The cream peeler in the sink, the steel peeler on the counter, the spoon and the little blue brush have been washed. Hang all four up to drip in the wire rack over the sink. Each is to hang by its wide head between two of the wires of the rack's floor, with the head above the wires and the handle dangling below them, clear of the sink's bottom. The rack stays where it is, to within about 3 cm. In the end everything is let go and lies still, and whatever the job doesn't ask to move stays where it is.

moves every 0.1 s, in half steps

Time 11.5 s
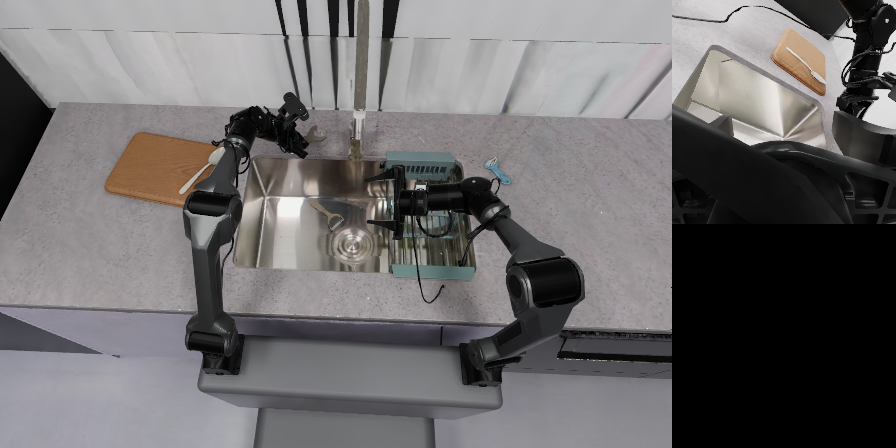C561 R519694376408532522501444583085 L476718440543580542439491579032

L529428433524522501490
L528434455522516497490
L528438453522516497490
L527444445522518497490
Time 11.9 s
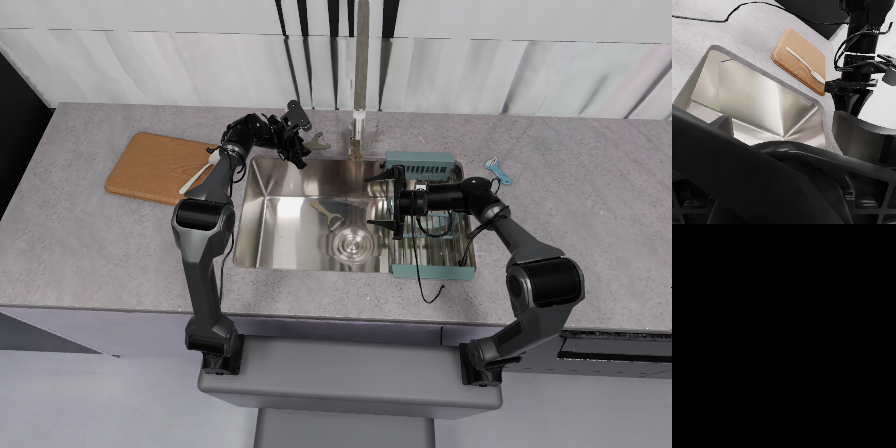C561 R519694376408532522501444583085 L479712429546578542450483585032

L529444431522520499490
L526450451518514497490
L528454451520514497490
L529458443520516497490
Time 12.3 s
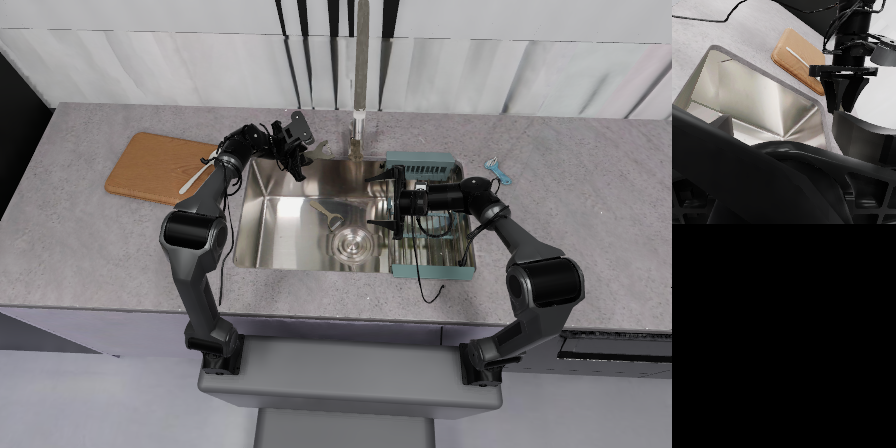C561 R519694376408532522501444583085 L481708418549576543461475589032

L533460428522520499490
L528464451516516497490
L528468451518516495490
L529470443518516495490
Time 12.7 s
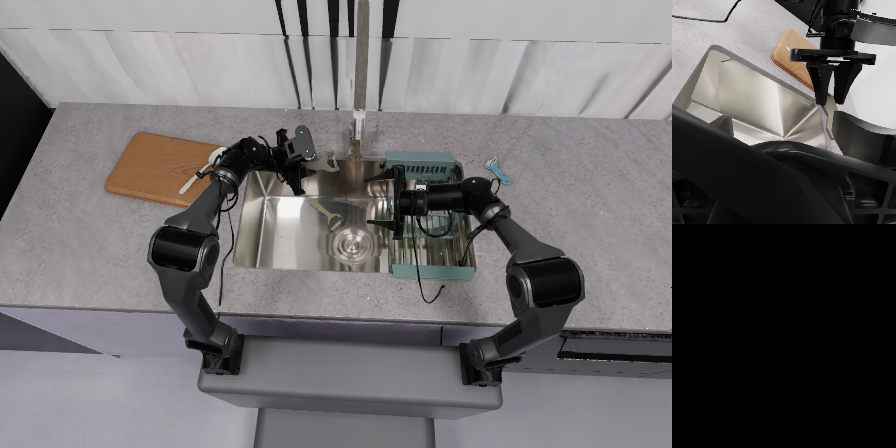C561 R519694376408532522501444583085 L484704408553573543472467590032

L534472426520520497490
L530474448514514497490
L528476449514514495490
L529478443516516495490
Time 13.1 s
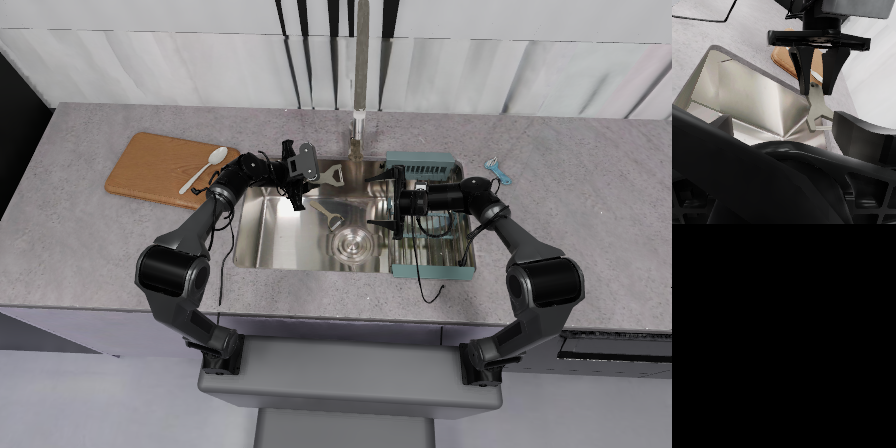C561 R519694376408532522501444583085 L488702396557570543484459590032

L531480434516518497490
L528482451512514495490
L524484461510512496490
L520488465508510496490
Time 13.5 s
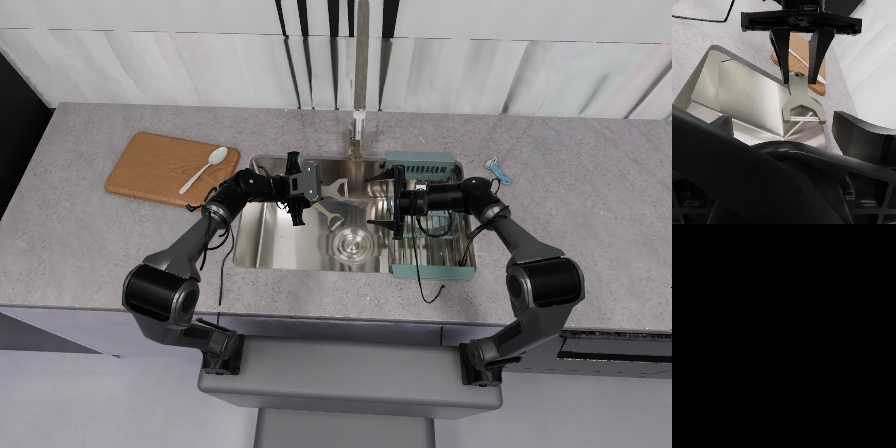C561 R519694376408532522501444583085 L491699386561567542494451587032

L520490467508508496490
L519492473506506494490
L517494481504504494490
L515494487502502494490
